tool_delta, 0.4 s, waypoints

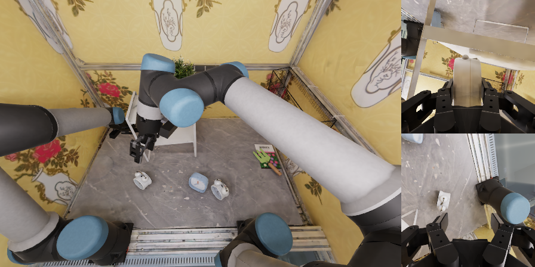R -184 426 274, -31 92 -26, -25 -34 -90, 65. L -294 577 522, 97 20 -13, 8 24 97, 37. Camera 799, 0 76 65, 100 -1 0

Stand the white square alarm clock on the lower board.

R500500500500500500499 L503501504500500500463
